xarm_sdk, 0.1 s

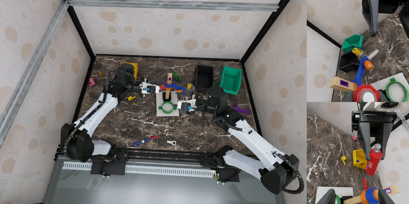R 222 -40 292, 34 90 -28, 76 -9 64, 54. L 281 47 296, 20 -92 -33, -80 4 -60, 27. Camera -156 48 978, 46 3 -89, 5 -100 0
right.set_servo_cartesian([222.4, -39.7, 292.3, 113.7, -45.6, 141.7])
right.set_gripper_position(484)
left.set_servo_cartesian([281.3, 47.3, 295.9, -118.9, -47.2, -145.9])
left.set_gripper_position(240)

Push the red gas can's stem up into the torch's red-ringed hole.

right.set_servo_cartesian([223.4, -39.8, 291.9, 114.1, -45.8, 141.2])
right.set_gripper_position(489)
left.set_servo_cartesian([251.4, 34.7, 298.9, -117.5, -46.4, -148.0])
left.set_gripper_position(0)
